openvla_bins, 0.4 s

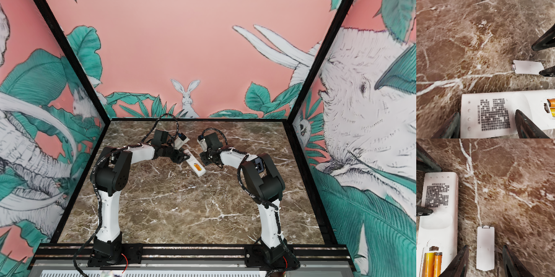R -14 95 1011, -33 13 93, 82 -44 36, 41. L -125 84 1035, 68 16 72, 56 52 -64, 64. Camera 880, 0 -63 -77

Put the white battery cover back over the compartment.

129 136 135 123 130 127 118 128 128 128 128 128 128 179
